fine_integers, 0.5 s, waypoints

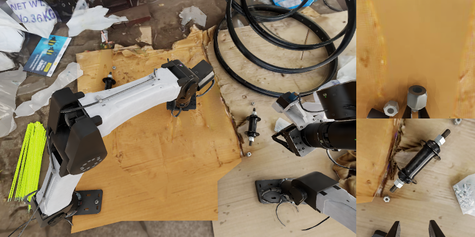R 164 -306 125, 24 12 -96, 42 -91 -1, 32. L 325 -19 14, 19 0 -98, -5 -100 -1, 9. Camera 76 7 547, 35 -2 -94, -5 -100 1
16362,-30590,12457,-29829,-6512,-4016,3188,32538,-1889,1385,-31177,809,-2973,877

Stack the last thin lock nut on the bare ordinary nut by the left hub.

17784,-31187,14333,-28927,-8172,-4986,3302,32465,-1973,788,-31223,807,-2806,0
